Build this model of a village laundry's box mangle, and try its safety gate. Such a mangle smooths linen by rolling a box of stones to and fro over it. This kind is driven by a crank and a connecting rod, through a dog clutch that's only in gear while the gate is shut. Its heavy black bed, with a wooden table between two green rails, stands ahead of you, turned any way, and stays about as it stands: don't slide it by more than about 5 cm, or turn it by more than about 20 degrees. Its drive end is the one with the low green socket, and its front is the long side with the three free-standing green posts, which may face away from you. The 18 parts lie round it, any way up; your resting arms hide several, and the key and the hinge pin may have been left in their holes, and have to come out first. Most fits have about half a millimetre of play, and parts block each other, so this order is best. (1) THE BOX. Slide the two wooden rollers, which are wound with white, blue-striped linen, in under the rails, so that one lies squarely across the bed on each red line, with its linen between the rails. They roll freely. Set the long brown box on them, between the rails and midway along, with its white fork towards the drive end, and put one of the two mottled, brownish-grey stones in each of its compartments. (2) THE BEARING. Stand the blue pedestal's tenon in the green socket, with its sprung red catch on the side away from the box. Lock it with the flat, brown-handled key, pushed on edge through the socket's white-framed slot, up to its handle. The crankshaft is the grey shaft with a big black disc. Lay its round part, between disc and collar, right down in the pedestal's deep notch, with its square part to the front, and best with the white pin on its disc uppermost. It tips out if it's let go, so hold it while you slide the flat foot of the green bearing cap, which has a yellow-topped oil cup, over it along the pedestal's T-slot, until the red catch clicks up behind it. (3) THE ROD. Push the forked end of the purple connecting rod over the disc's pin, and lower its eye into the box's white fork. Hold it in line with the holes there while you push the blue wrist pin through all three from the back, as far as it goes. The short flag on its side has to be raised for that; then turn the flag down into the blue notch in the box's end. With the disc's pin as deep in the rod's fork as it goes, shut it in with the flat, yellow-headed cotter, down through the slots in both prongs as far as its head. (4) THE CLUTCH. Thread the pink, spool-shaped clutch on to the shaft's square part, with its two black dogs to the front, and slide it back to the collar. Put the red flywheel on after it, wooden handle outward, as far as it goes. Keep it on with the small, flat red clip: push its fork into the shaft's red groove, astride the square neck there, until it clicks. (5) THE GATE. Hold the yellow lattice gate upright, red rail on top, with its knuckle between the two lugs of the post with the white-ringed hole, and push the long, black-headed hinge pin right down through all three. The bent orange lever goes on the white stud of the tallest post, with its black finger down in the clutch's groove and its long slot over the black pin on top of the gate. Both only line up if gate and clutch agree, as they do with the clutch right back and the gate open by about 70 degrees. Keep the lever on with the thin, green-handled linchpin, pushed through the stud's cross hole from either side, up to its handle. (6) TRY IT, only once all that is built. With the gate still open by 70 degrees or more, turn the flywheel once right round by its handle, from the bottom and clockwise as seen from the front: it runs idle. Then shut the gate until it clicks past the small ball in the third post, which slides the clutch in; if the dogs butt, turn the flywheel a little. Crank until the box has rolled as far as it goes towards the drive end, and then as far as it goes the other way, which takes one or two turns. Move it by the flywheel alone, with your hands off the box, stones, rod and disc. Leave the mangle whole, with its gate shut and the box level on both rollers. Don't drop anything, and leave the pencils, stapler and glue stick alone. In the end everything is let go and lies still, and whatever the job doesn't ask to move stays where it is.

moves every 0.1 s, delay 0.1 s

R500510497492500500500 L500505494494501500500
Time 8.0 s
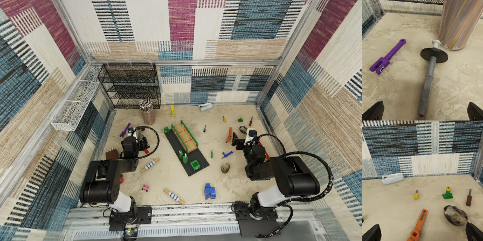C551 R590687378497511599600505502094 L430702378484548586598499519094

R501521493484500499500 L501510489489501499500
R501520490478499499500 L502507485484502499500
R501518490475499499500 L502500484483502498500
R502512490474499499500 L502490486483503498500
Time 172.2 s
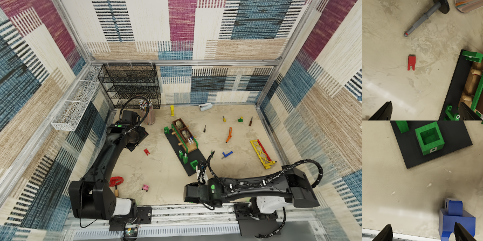C551 R526698304490588546599504514069 L445677360504592539566468568075

R537506484514512497500
R531506489516511499500
R527506492517509499500
R522504497515507499500
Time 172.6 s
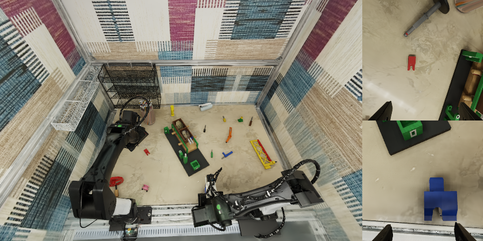C551 R533700295491583555600505508069 L445677360504592539566468568075

R517505501514505497500
R515506503513502495500
R513507502512500494500
R513506502511498493500
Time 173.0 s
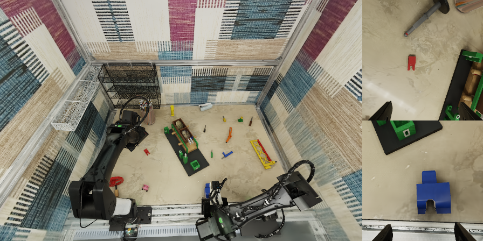C551 R536702293491578562600507506069 L445677360504592539566468568075

R512505503510498493500
R512505503510498493500
R511506503510497492500
R510504504509498492500
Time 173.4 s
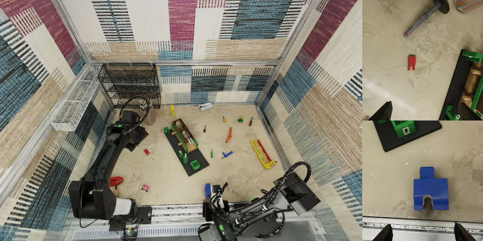C551 R537703291490576564599506509069 L445677360504592539566468568075

R509502506508499493500
R508500507507499494500
R508500507506499493500
R508500507506499493500
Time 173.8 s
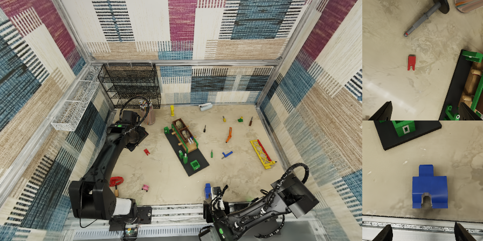C551 R537704290489575566599506509069 L445677360504592539566468568075

R508500507506499493500
R508499507505499494500
R506499505504500495500
R504499503503500497500
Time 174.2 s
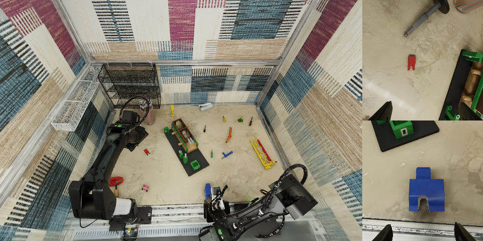C551 R539704292492572568599501510069 L445677360504592539566468568075

R502499502
hold
hold
hold
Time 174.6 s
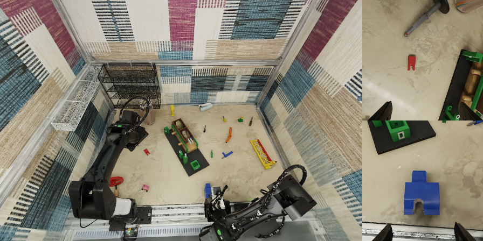C551 R539704292494571570599498510069 L445677360504592539566468568075

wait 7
R494505504499500502500
R490511509499500503500
R490515513499500503500
R494517515
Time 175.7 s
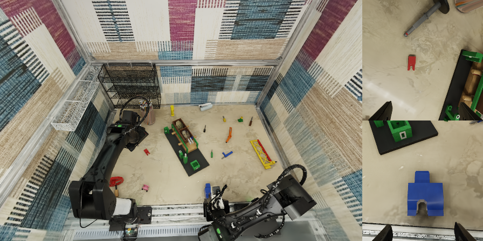C551 R538706294493572569600502509069 L445677360504592539566468568075

R496514511
R496513509
R497512508
R499512509
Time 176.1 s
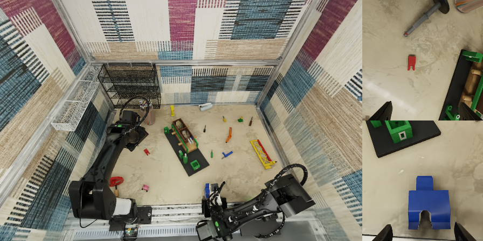C551 R537709297492572569600503509069 L445677360504592539566468568075

R500510508
R501509507501499498500
R503509508
R505509509501500497500
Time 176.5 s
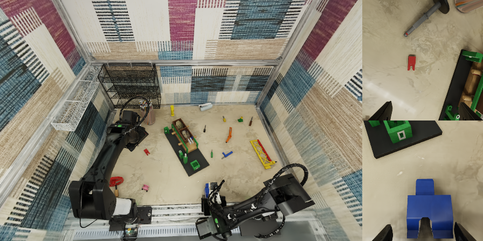C551 R537710299492572569600502509069 L445677360504592539566468568075

R505508508
R503506505
R502506503
R502506503
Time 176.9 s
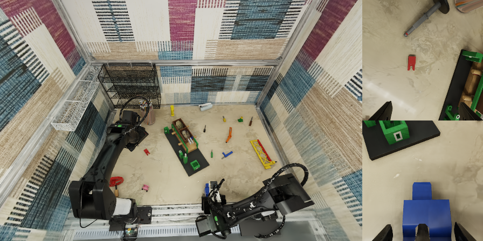C551 R537711300493572569600501508069 L445677360504592539566468568075

R503506503
R503505503
R503504503
R501502502
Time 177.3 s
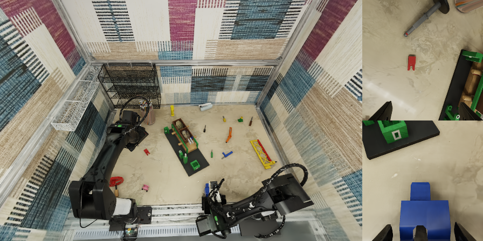C551 R538712300494572569600500509069 L445677360504592539566468568075

hold
hold
hold
R500500500500501500460
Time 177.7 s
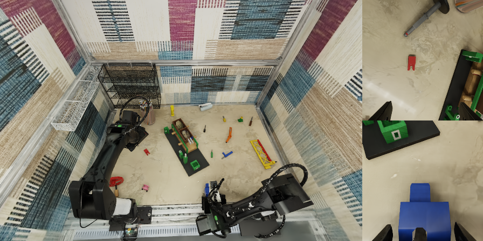C551 R538712301494572569600500509069 L445677360504592539566468568075

R500500500500501500460
R500500500500501500460
R500500499500501500460
R500500499500500500460
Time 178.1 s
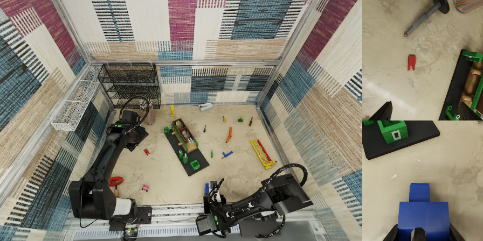C551 R538712301494571570600500509052 L445677360504592539566468568075

R503493499500500499490
R505486499500500497490
R505480500
R502475499
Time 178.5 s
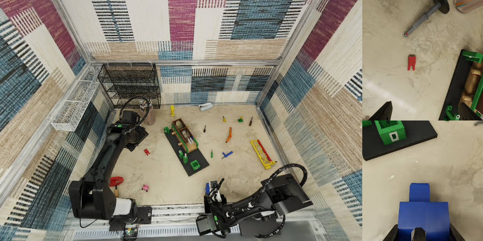C551 R539711301496571571600496509052 L445677360504592539566468568075

R498474498499500502490
R496475497498500503490
R498482498499500503490
R499488498
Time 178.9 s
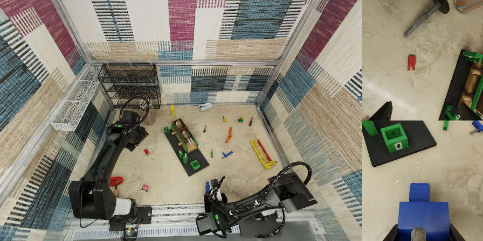C551 R538705301495571570600499509052 L445677360504592539566468568075

R501492499
R500493498
R499494498
R499494498
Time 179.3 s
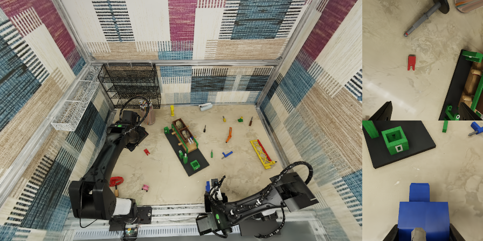C551 R539704301495571570600498509052 L445677360504592539566468568075

R498494498
R498496498
R498498498
hold
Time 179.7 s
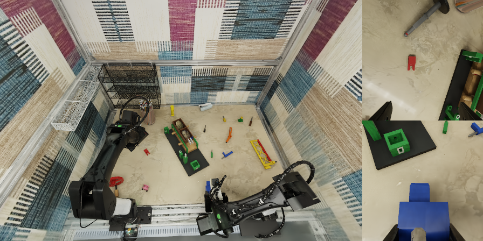C551 R538703301494571570600500509052 L445677360504592539566468568075

hold
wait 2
R506493492494505496490
R512485485489510493490
R509482486484514493490
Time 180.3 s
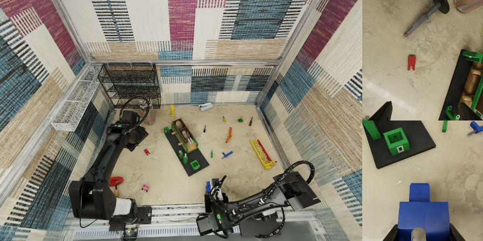C551 R538700299496574567600500506052 L445677360504592539566468568075

R508485491481515494490
R508490497479516494490
R507490500479517495490
R504488500478516497490
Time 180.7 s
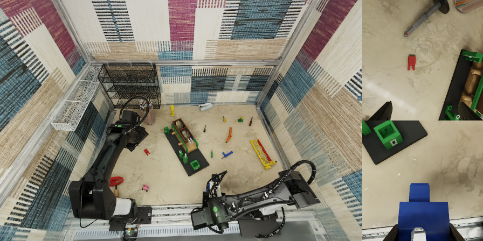C551 R537695297505584553600500491052 L445677360504592539566468568075

R502486499477514498490
R501485499477513499490
R500484498476512501490
R499482498476512503490
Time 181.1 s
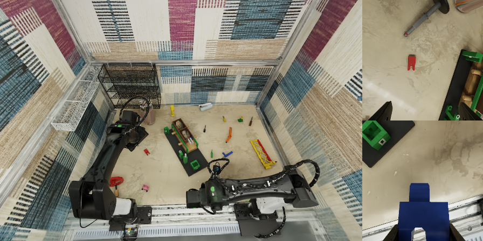C551 R535688299511595531596499471052 L445677360504592539566468568075

R497480499476512504490
R495479500477511507490
R492480500477511509490
R488486502477510510490
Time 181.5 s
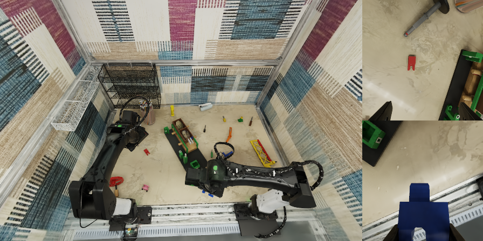C551 R533681301506599510590499456052 L445677360504592539566468568075

R484489504477510512490
R479497509477510514490
R475504512478510515490
R471511517479509516490
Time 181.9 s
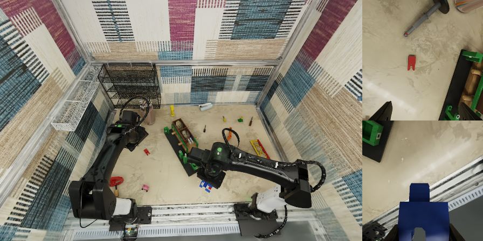C551 R530678306495599490582498443052 L445677360504592539566468568075

R467514521480509518490
R467516526481509521490
R469516529482510522490
R473517531484510523490
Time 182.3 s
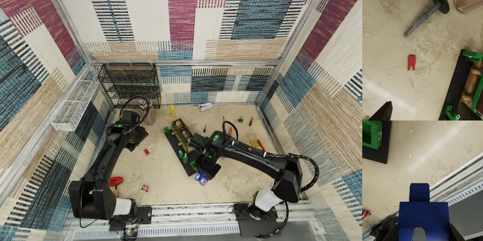C551 R525682315480595475573497431052 L445677360504592539566468568075

R476519532484510523490
R480518534485510524490
R482516537487510526490
R484510525491506521490
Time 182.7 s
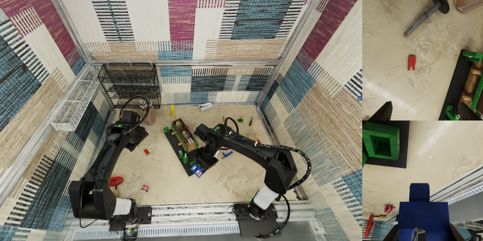C551 R522688326460586467561498421052 L445677360504592539566468568075

R487509522493505520490
R489508520495504518490
R492510521494505518490
R495510520495505515490
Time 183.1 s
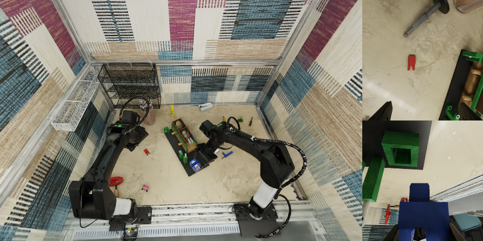C551 R522691334448578466555501416052 L445677360504592539566468568075

R496509515496503513490
R496508509497502511490
R497508507497501510490
R497509505496501508490
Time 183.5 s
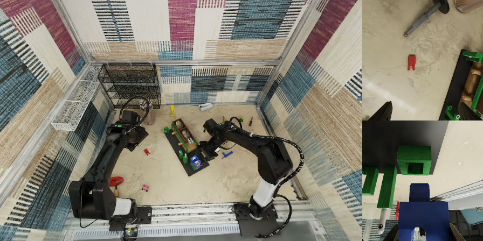C551 R523693337442575467551501414052 L445677360504592539566468568075

R498509506496502508490
R499508506497502507490
R499508505497502508490
R498506504497501507490
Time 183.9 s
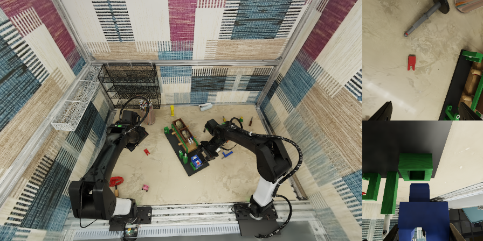C551 R524695339441574468548500412052 L445677360504592539566468568075

R496505502497500507490
R495504501498499507490
R495502501498499507490
R495501501499499507490
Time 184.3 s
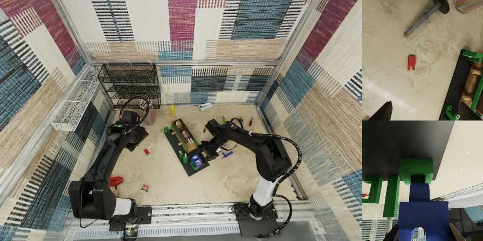C551 R524696340441573467548500412052 L445677360504592539566468568075

R495502501498500507490
R495502500499500506490
R496501499499500504490
R497500500
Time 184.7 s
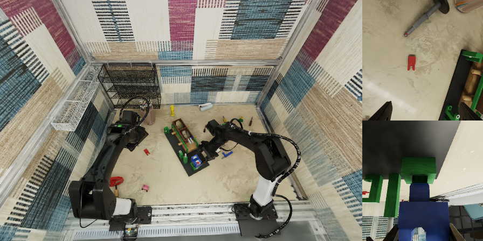C551 R523697340437570466548501412052 L445677360504592539566468568075

R498499501
hold
hold
hold
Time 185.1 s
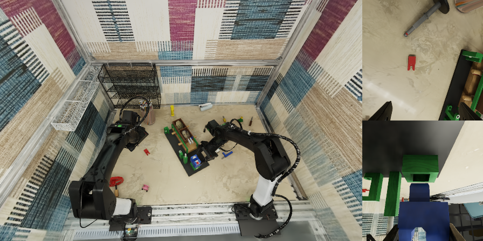C551 R523697340436569466548502412052 L445677360504592539566468568075

hold
R501501500
R501503501
R501504500
R501505499
R501505499
R502504499
R501503500
R501502500
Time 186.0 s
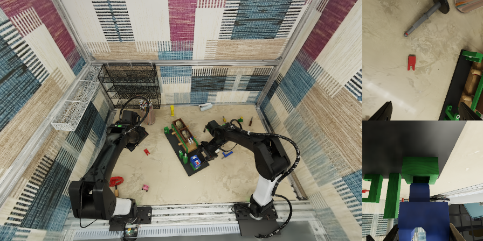C551 R523697340436569466548502412052 L445677360504592539566468568075

R501502499
R501502499
R501502500
R501502500
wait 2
R500503501
R500506501
R500508501
R501508500
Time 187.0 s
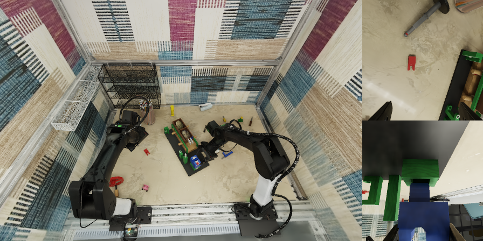C551 R523699340436569466548501412052 L445677360504592539566468568075

R501505500
R501504500
R501503500
R501503500
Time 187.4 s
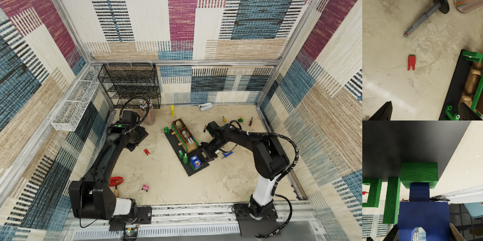C551 R523699340435568466548501412052 L445677360504592539566468568075

R500503500
R501503500
R501503500
R502503500
R502503500
R502503500
R501502500
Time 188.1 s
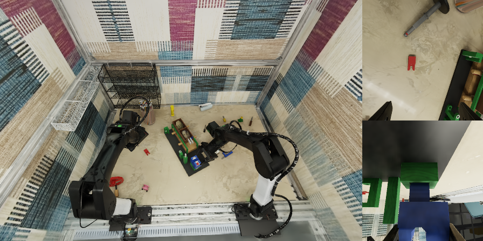C551 R523699340435568466547501412052 L445677360504592539566468568075

R501502500
R501502500
R501502500
R500503499
R498504498
R498504499
R498503499
R498504499
R498503499
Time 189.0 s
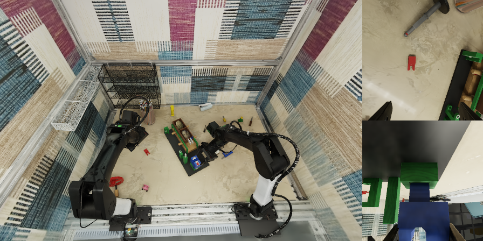C551 R523699340435568466547501412052 L445677360504592539566468568075

R498503499
R498503499
R498503499
R498504499
R499504499
R498503499
R498503499
R498503499
R498504499
R499504499
R498503499
R500504500
R501505502
R501505502
R501504502
R501504501
R501505501
R501504502
R501504502
R501504501
R501504501
R501504501
R501504501
R501504501
R501504501
R501504501
R501504501
R501504501
R501504501
R501504501
R500501499
R500497497499499498490
R499494498
R498491499500499499490
R498491499
R499492500
R499492500
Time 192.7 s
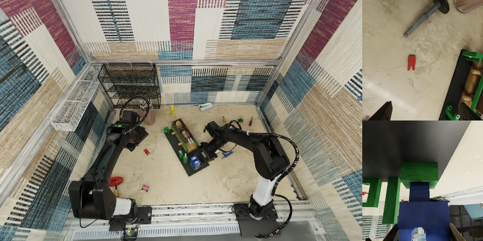C551 R523699340436570466548502412052 L445677360504592539566468568075

R499492500
R499492500
R499492500
R499492499
R498492499
R497491499498500503490
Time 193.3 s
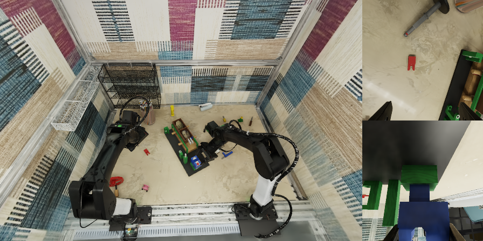C551 R523700340438571467548501412052 L445677360504592539566468568075

R497491499499500503490
R497493499499500504490
R497494499499500504490
R497495499499500504490
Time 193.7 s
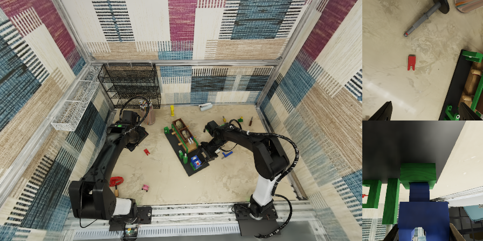C551 R523699340438571466548500413052 L445677360504592539566468568075

R497495499500500503490
R497496499
R498497500
R499498501
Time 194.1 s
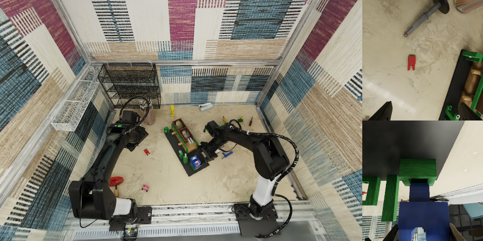C551 R523698339437569465549500413052 L445677360504592539566468568075

R500498501
hold
hold
R501500502
R503500503
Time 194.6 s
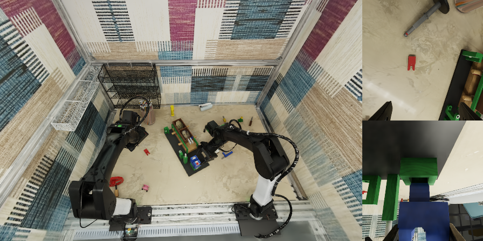C551 R522698339437569466548501413052 L445677360504592539566468568075

R503501502
R503501501
R502501501
R502501501
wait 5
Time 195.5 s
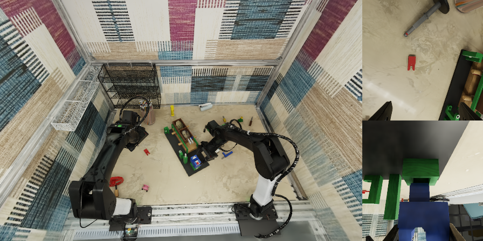C551 R523698340436569466549502413052 L445677360504592539566468568075

hold
R500503499
R498506499
R499507498
R499509498
R500508498
R499507498
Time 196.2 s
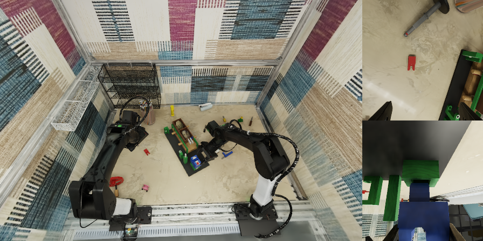C551 R523699340436569466549502413052 L445677360504592539566468568075

R499506499
R499505499
R499505499
R499505499
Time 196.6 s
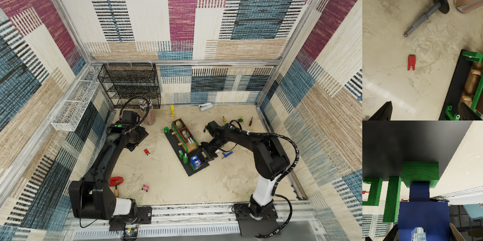C551 R523699340436569466549503413052 L445677360504592539566468568075

R500505499
R500504499
R500503499
R500503500
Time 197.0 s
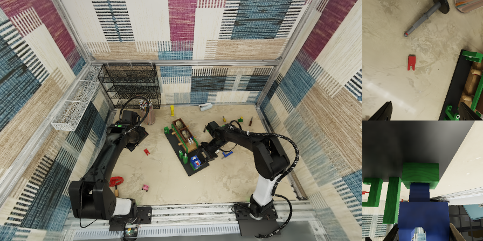C551 R523699340436569467548503412052 L445677360504592539566468568075

R500503500
R500503499
R500503500
R500502500
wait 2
